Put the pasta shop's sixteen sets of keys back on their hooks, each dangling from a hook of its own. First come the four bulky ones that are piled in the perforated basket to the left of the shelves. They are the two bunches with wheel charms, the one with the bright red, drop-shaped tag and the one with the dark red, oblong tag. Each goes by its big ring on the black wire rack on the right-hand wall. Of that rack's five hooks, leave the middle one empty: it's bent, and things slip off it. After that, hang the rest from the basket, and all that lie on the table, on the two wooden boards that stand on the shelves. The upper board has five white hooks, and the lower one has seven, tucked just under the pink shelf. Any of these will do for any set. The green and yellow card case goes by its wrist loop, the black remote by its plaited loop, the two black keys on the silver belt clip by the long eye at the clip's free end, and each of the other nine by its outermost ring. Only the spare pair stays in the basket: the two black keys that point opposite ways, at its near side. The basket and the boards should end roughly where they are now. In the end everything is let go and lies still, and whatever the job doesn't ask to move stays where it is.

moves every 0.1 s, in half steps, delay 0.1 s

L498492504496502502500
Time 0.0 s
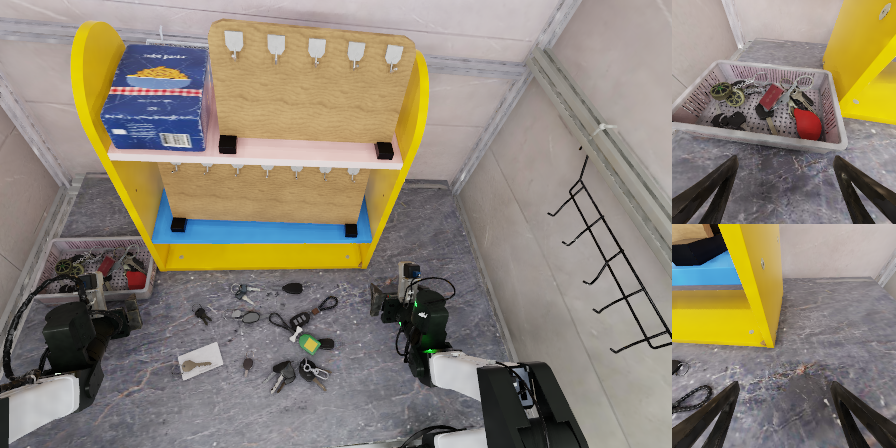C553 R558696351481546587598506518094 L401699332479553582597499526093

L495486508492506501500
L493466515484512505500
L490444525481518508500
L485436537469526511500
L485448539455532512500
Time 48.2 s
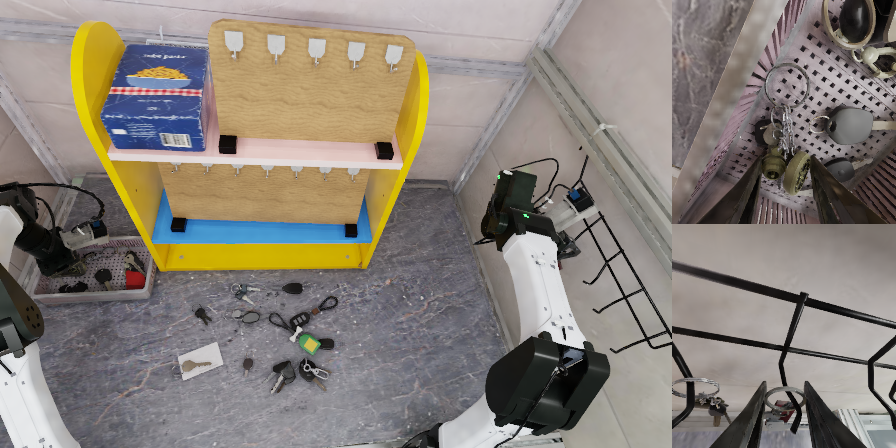C553 R635634348597525501507477403043 L371711356515598510562499421046

hold
hold
hold
R486498499 L503480492
R474496498 L505460486502500500490
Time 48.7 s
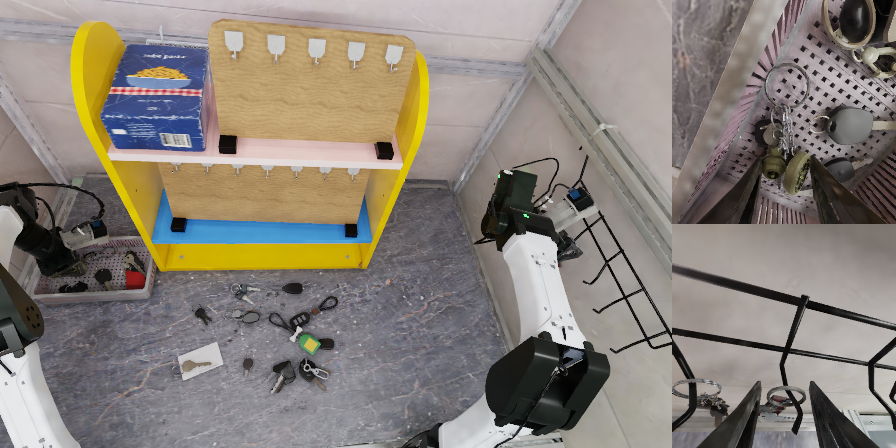C553 R635634348597524501507478403049 L371711356515598510562499421046

R458492496 L508430479
R444488499 L510402477506500503490
R430496498503498508500 L526364480520502498490
R424518495501494516500 L542338484533502491490
R414546491505478537500 L578344477548506478490
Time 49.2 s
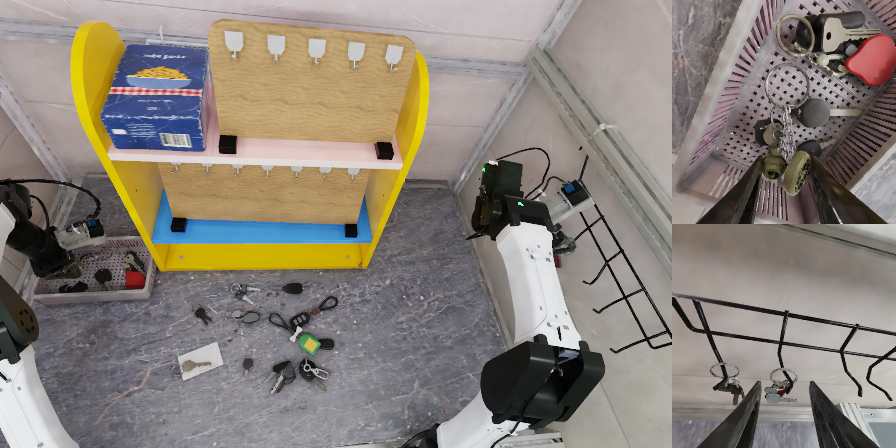C553 R626628348597525504509484402049 L374701350518598509561496421046

R407564490513464553500 L602360477559508465490
R396566491522450566500 L626390463562512457490
R386552498532440571500 L632404465566512454490
R372544515534430571500 L640414478569514450490
R359544532532422567500 L649414491573516448490
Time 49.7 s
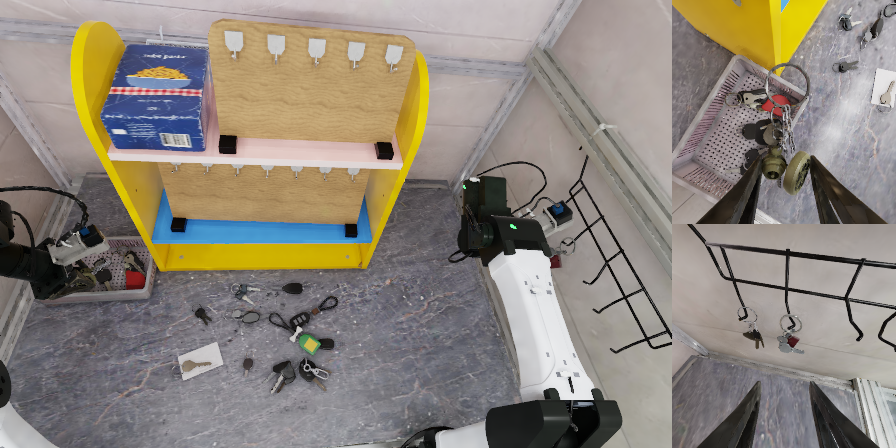C553 R607634342579550535537507407049 L400682333543585530559498420046

R347542547529416561500 L661414520571520446490
R339536556529410555500 L669414537569522444490
R330522564534406549500 L670410557561526443490
R326506567536404545500 L667406563553528440490
R319488569543402540500 L665400565545532444490
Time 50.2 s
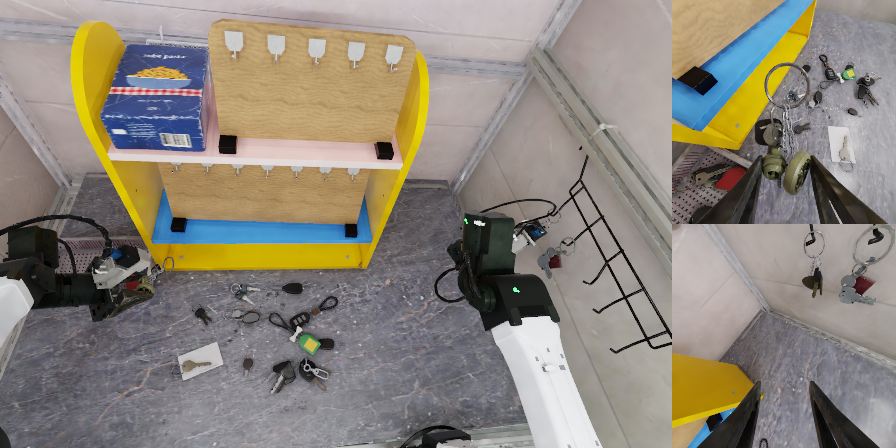C553 R582640346535558573568538438049 L434675333571558540548502412046

R316474566545402534500 L664398558539534443490
R312464558550400528500 L665400542531540446490
R311452550554398525500 L666410526523544448490
R316442536560398521505 L660416504516546451490
R319434524565398518505 L655410489514548453490
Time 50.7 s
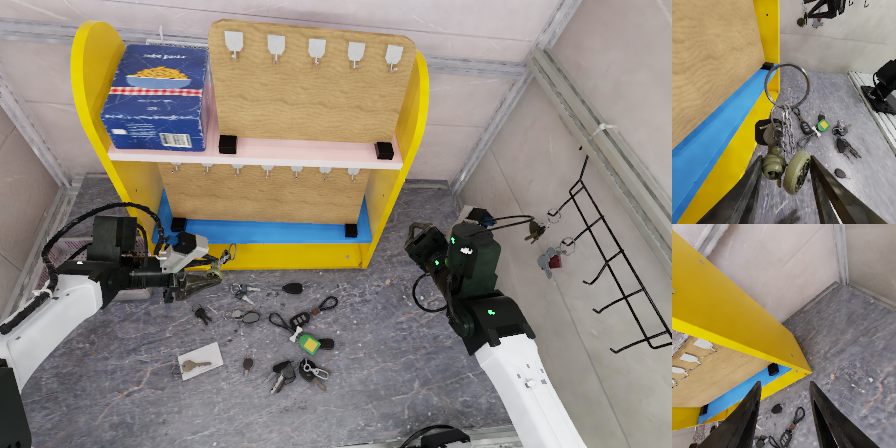C553 R554640354482541589580559489051 L469667337592533523525496403046

R325434509569400514505 L632410479516544459490
R330440497569400510500 L611414473515542463490
R341452476574402506500 L576422481519532470490
R353454459576402503500 L553428487520526476490
R367464434580404501500 L528436498522518480490
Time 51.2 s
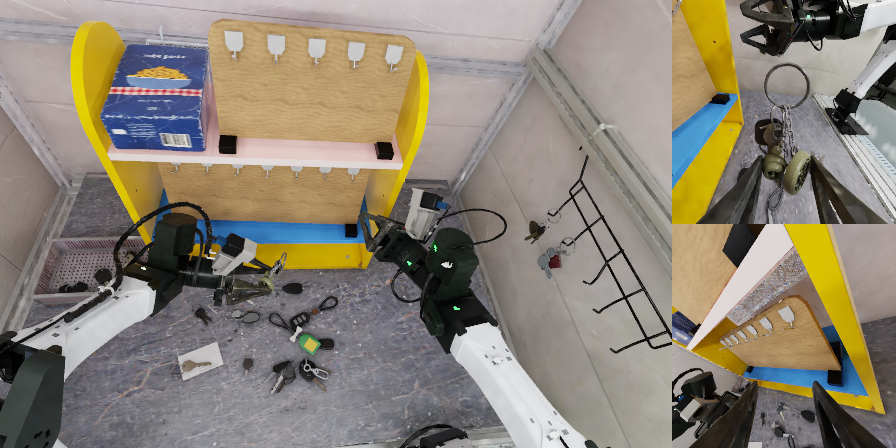C553 R528636356436511576566558548055 L490661331598518501503488401046

R379468415584406499500 L516444503521512484490
R397484393587410497506 L507448509523508486490
R412496380587414495506 L505452508523506488490
R434504382579424495500 L503456508523506490490
R452510387571432494500 L503456506523506490490
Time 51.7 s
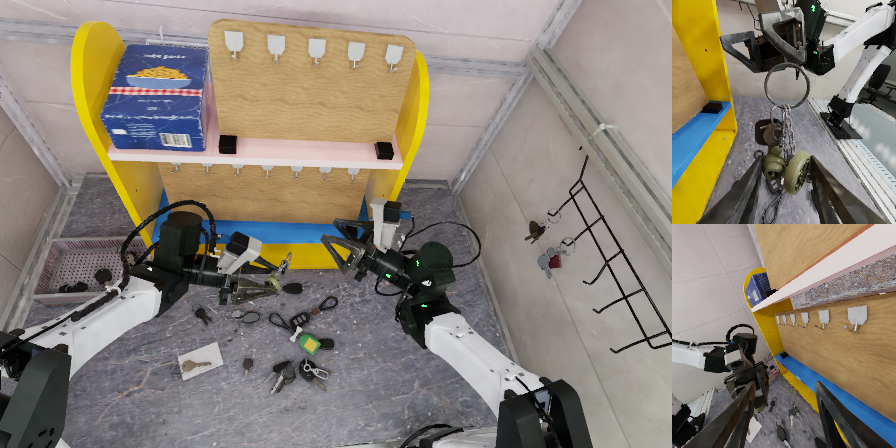C553 R511636345410489541536532588061 L492659330599515499500488401046

R468514405557446495500 L503462506523506490490
R477520420545456494500 L502472504519504494490
R483520442529470494500 L502482504512502495490
R486520459516478495500 L500490504508500499490
R488524473508484495500 L500496504
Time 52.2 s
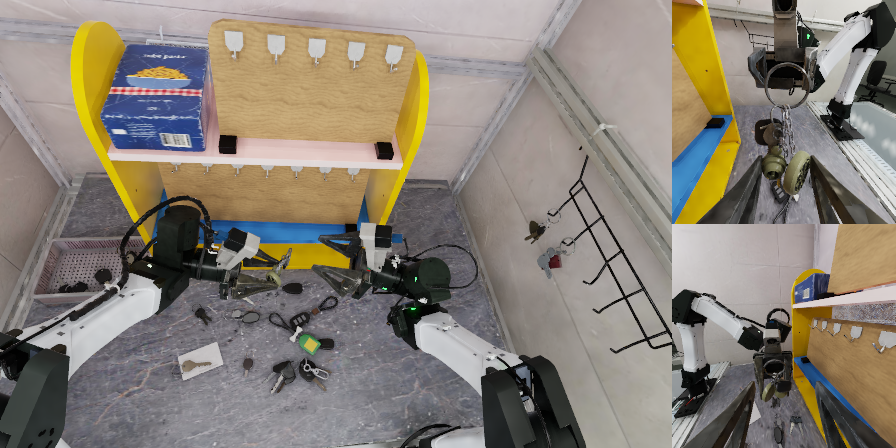C553 R507635333403481514514503599061 L492654331599511496497497400046

R490526479503486494500
R489528483501488494500
R491530485499488494500
R491526489496490496500
R495518494498494496500
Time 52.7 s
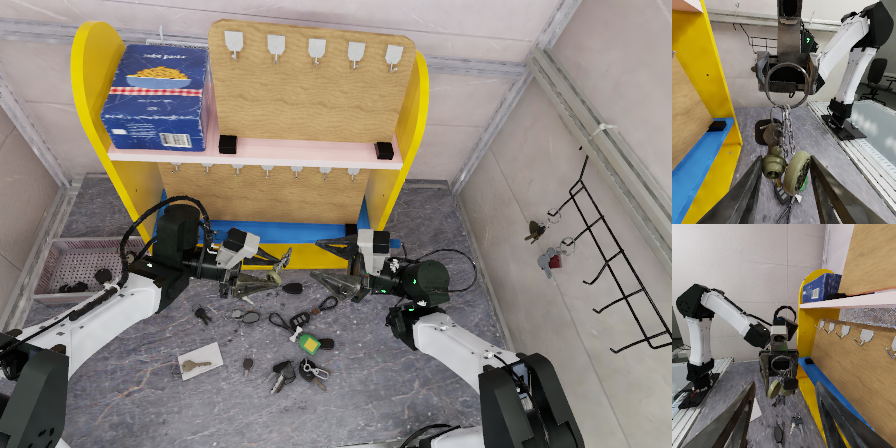C553 R506637331402482510510501599061 L492654331599510497497498400046

R498506496
R500500498
hold
hold
hold
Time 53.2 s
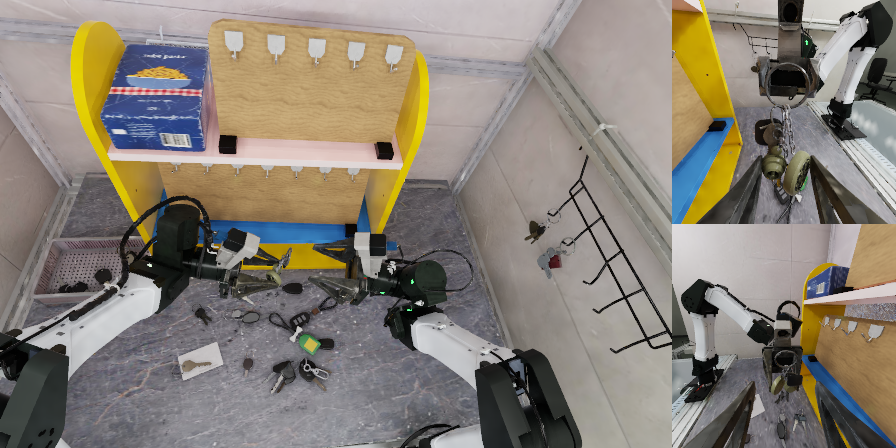C553 R506638330402484507507501600061 L492654331599511496497498400046

hold
hold
R486498505498496500500
R469496507500492500500
R457494508502490500500
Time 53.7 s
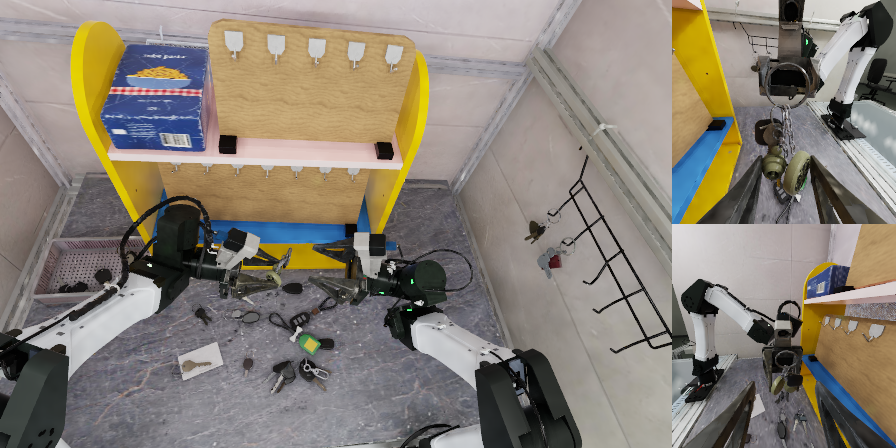C553 R504639330401484506506501600061 L492654331599511497497498400046

R451492514502490500500
R459490512
R465488513
R471488514
R473488516502506502500
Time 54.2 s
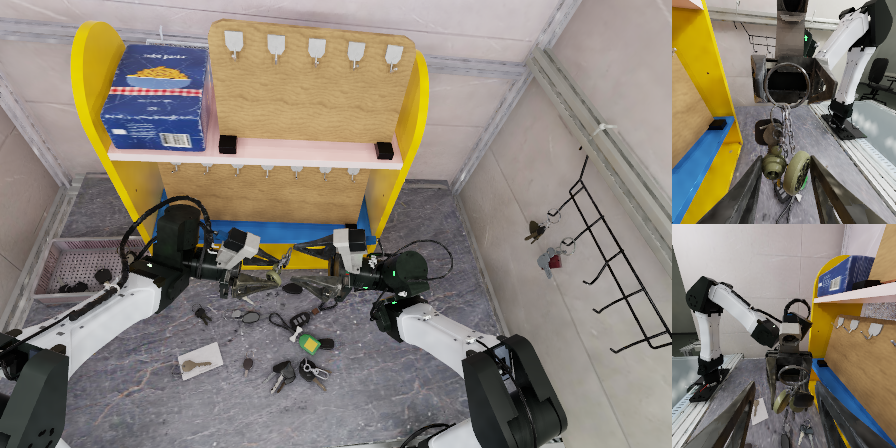C553 R497639329401485499499500600061 L492654331599511497497498400046

R472488518500506502500
R474490520500506502500
R482490521500506502500
R488492521500508502500
R492492517502506502500
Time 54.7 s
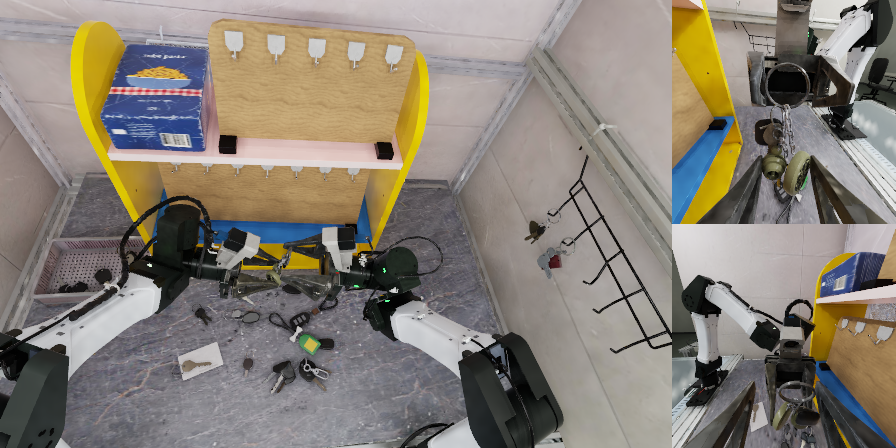C553 R493638330401485499499501600061 L492654331599511497497498400046

R495490516502506504500
R495488516502506504500
R495488516502504504500
R495488512
R497490506
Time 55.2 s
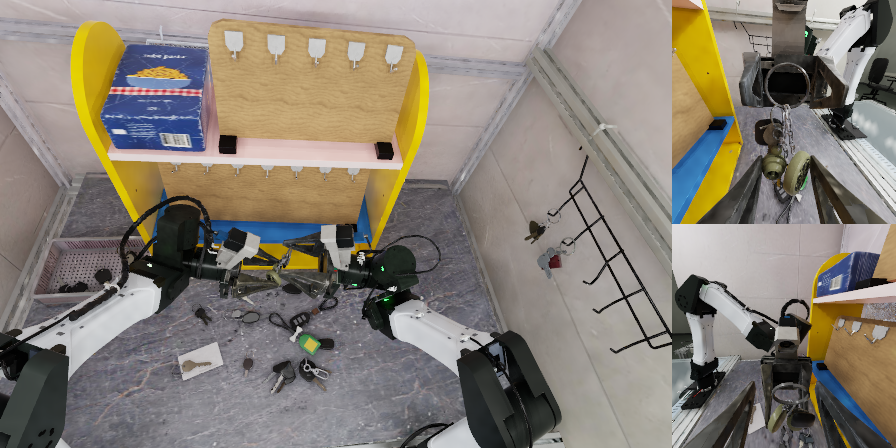C553 R492638332401484501501500600061 L492654331599511497497498400046

R500494502
R500494500
R502496498
R500498498
R500500500
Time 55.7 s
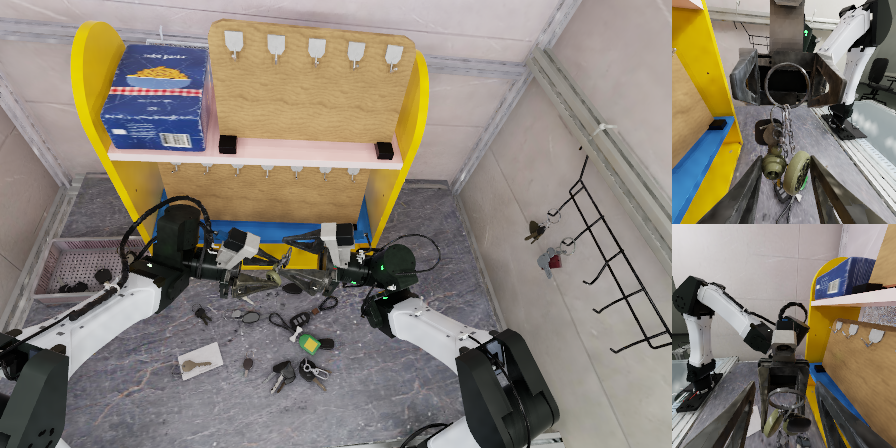C553 R492637332401483502502499600061 L492654331599511497497498400046

R500500500
hold
hold
R500500500500500498493
R500500500500500498493
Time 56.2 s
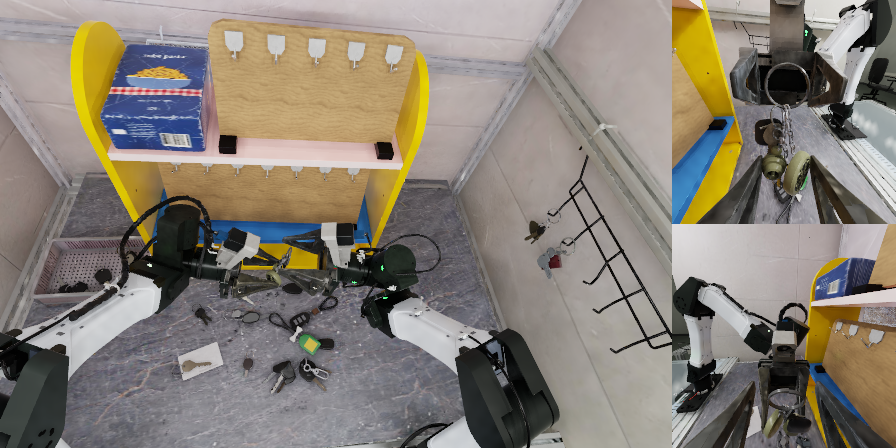C553 R492637332401483502502500600060 L492654331599511497497498400046

R500502500500500498486
R500502500500500498486
R500502498500500498486
R500502498500500500486
R502500498500500500486
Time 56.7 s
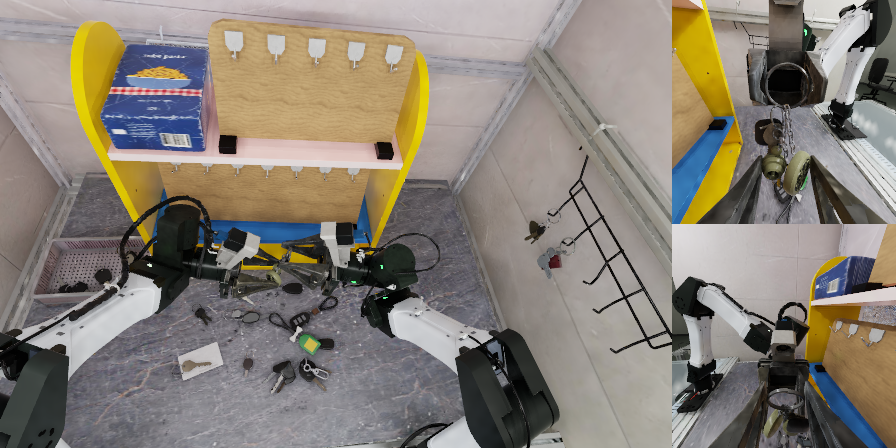C553 R492637332401484502502500600034 L492654331599511497497498400046

R502498498502500500486
R502498498500500500486
R502498498500500500493
R502498498500500500493
R502498498500500500493
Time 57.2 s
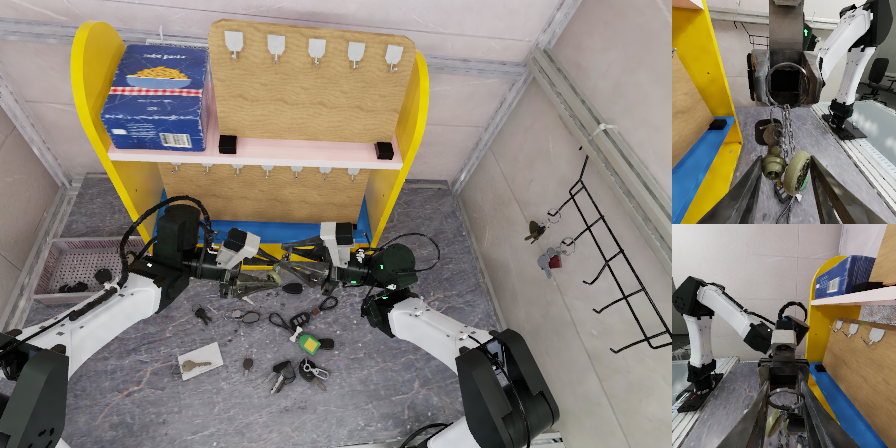C553 R492637332401484502502500600032 L492654331599511497497498400045

hold
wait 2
L500500498500500498514
L500500498500500498512
L500500498500500500509
R502496498 L500504498
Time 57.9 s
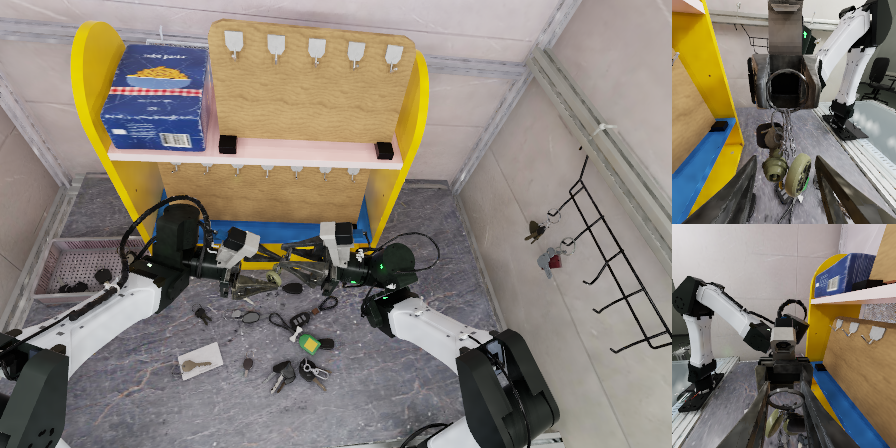C553 R492638332401485502502501600032 L492653332599510497498499400057

R500496496 L498506496
R500496498 L498506496
R522500498 L478504498
R544504500 L458502498
R551488512486514503490 L440498499
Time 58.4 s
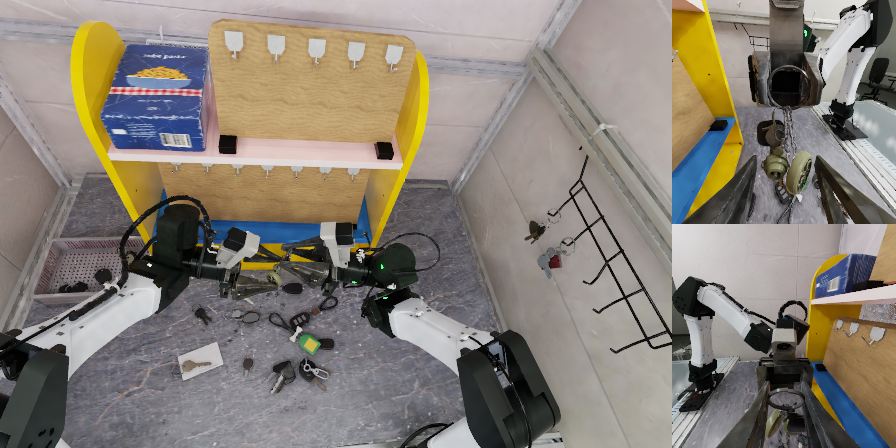C553 R494638332401485502502501600032 L491655332599511498498497400057

R552468529471526506490 L430490500
R543448542453542508490 L413494508494490503500
R543446560437554511490 L398506513483480509500
R554468571423566509490 L374530515468464517500
R564488576415574507490 L358546518458454522500
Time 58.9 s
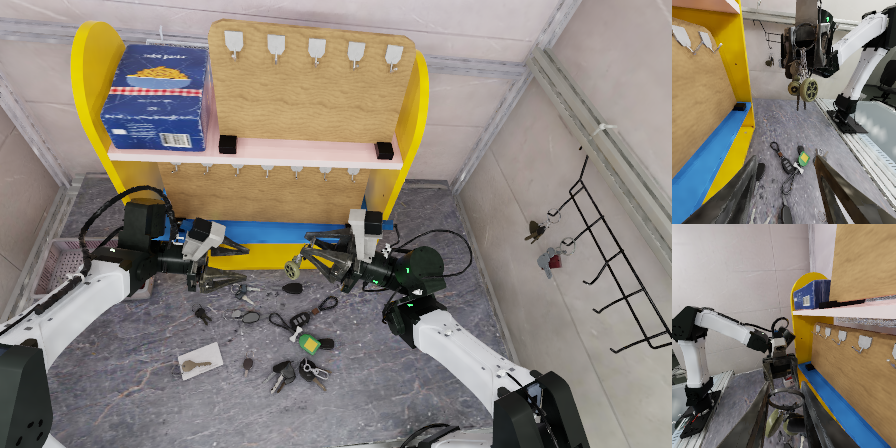C553 R503626335405482526523521595032 L471656337598515509511490401057

R580506567415578505490 L349556505449448528500
R594514554417582503490 L344562492443448529500
R611526538424584501490 L346562467437450529500
R624536525428588500490 L350560449433452528500
R640552510434590498490 L360556430424454523500
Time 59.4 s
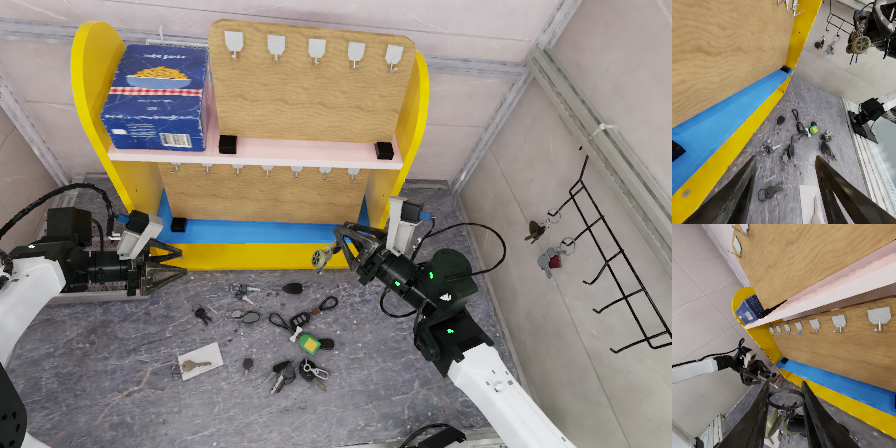C553 R521625340430503571560557556032 L438666338586537536549464421057

R650560501436592494490 L368550422418456521500
R662564488443592491490 L384544424410460516500
R670560481449594488490 L398540429405460512500
R675554469455596484490 L412544448399460507500
R682548464460598480490 L421550463393456505500
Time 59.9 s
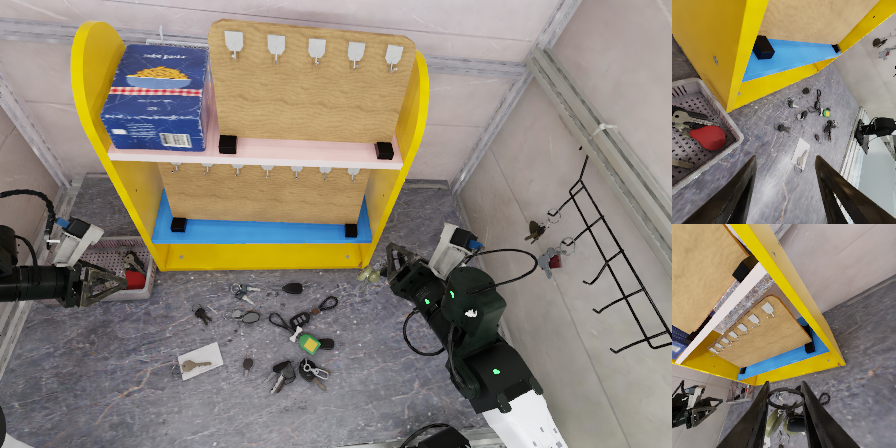C553 R546634337471531591578562503032 L415670330570561538571446456057

R682538458464598477490 L430556492393450509500
R681530451466598473490 L437556515396446513500
R675518449471596467490 L448562546404436520495
R669508448473596464490 L460570567408430524495
R661496450474594458490 L475576576417424529495
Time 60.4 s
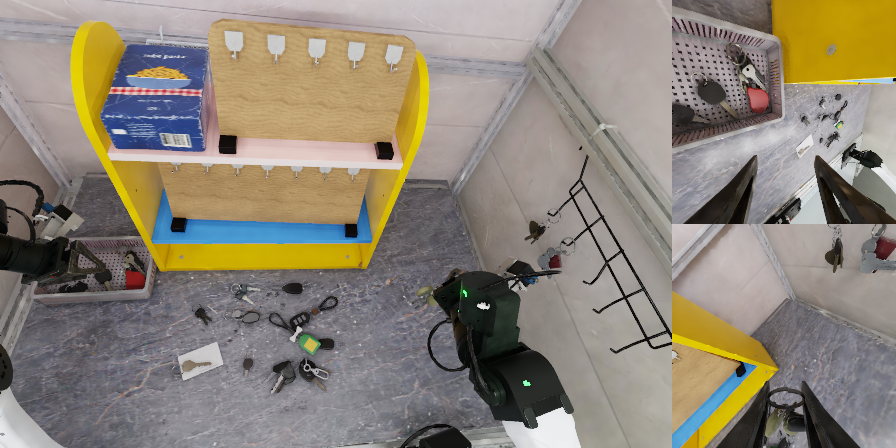C553 R578640328529550581572545447032 L399678339553582521582444510054

R653488451472592455490 L481580581427420534500
R643474446472588449490 L485574561439422531500
R638462440475586446490 L486568549449426530500
R620452438477576444490 L488556525460440525500
R608442441477568444490 L487546511466452519500
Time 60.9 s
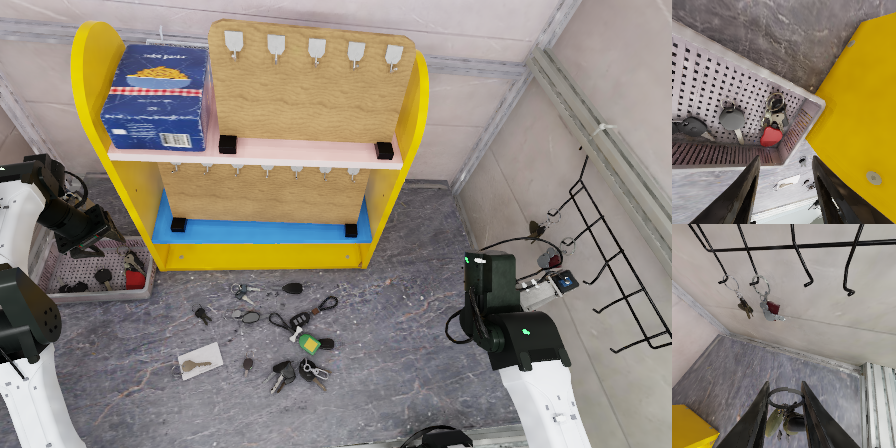C553 R607639319580546538537513408032 L398690360529595512574470560051

R588448453480552452490 L491534493473468512500
R577456465482542458490 L493526483479480508500
R562466477487528469490 L496524476482490504500
R549476492490518477490 L500522476484494503500
R542488500489510483490 L502522476484496503500
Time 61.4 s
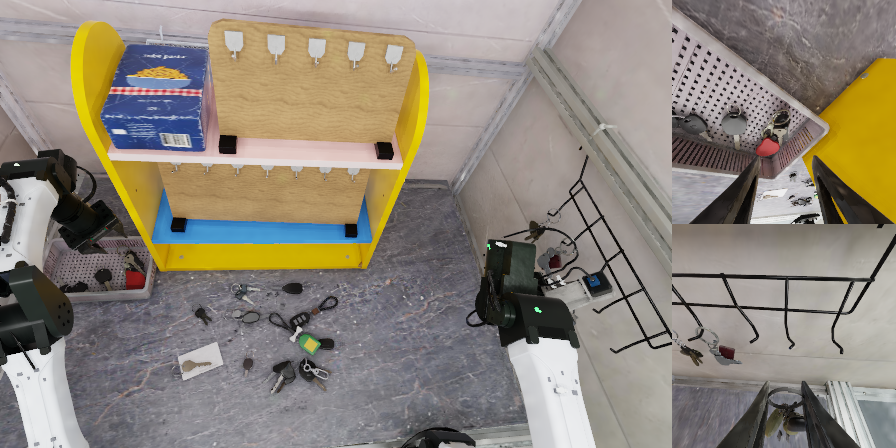C553 R620633313594532515515502401032 L396691362524597510567476570051

R540492503491506487490 L502522476484498503500
R536494503493504489490 L502520480486500501500
R531496509495502492490 L503518484488500501500
R519500512494500495490 L503516490492500499500
R511504513 L502508496
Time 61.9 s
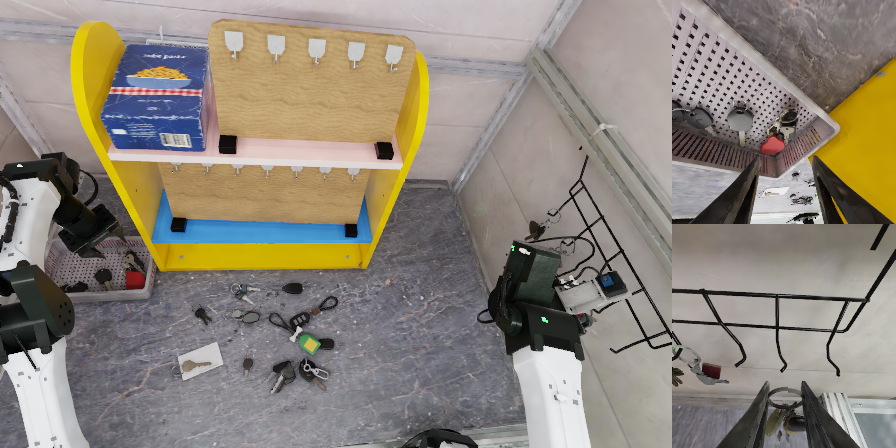C553 R627632312596527512512499401032 L396694359522597504566482573051

R507504513
R505506510
R505508508
R505508506
R505508506
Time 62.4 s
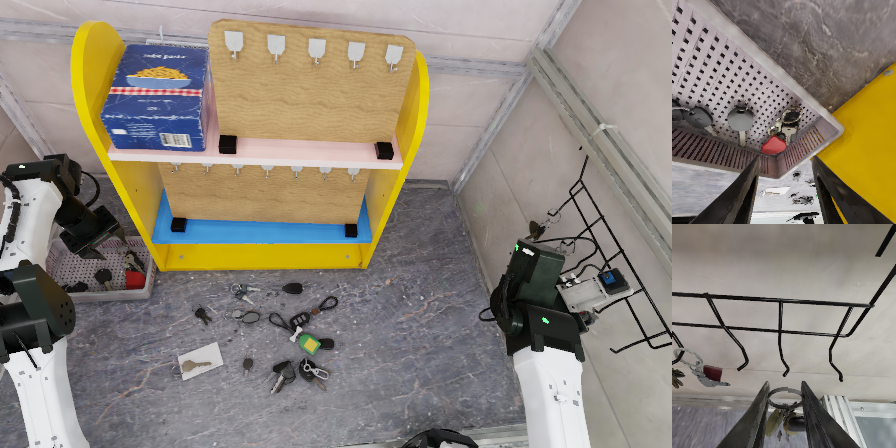C553 R627631313596526512513499401032 L396694359522597504566482573051

R503508506
R501508506
R500506502
hold
hold
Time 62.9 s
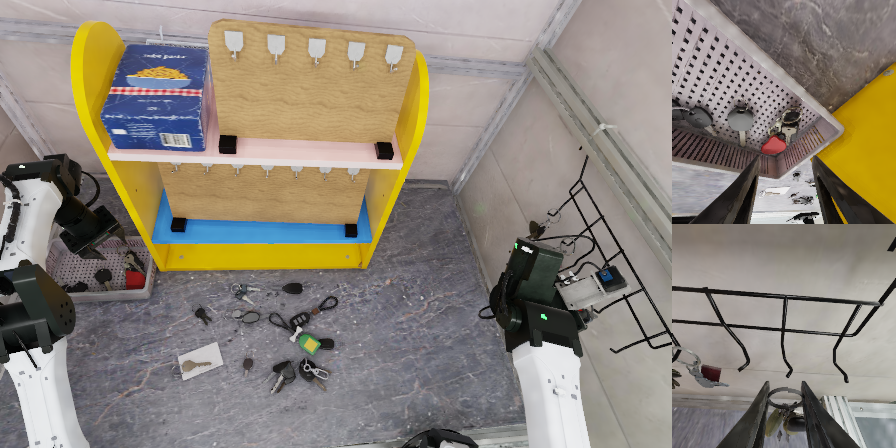C553 R627632314596527512513497401032 L396694359522597504566482573051

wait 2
R508500499 L503492510507506509500
R518502498 L504482518515510517500
R526502498 L508490521516516525500
R526498500 L510484529519518530500
R524494504 L501482532522516528500
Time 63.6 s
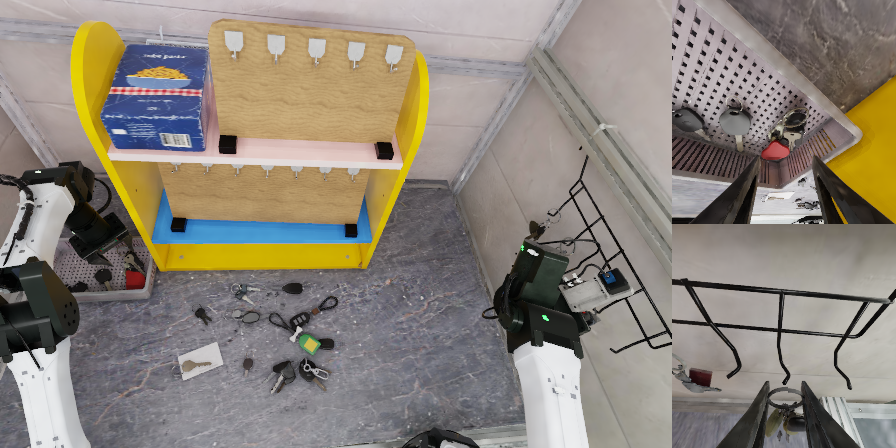C553 R631634313596528509511495401032 L400700358517598499571488569051

R522492506506496499490 L493486532522514526500
R521494508506496499490 L486492527518508520500
R523494508506496499490 L482494525517506516500
R523496510506496499490 L484486527517504512500
R521500512504496498490 L488484525517504510500
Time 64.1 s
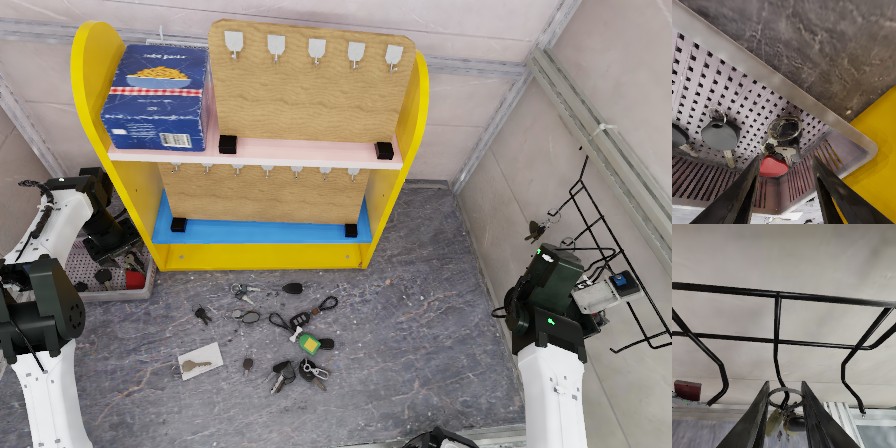C553 R635635313596528509511496401032 L401705360510599501575491565051

R517506514504496498490 L493498513509504507500
R513512513 L496514502502504504500
R509508511 L496504504
R505500510 L495498508504504504500
R503494508504498498490 L495496510504504504500
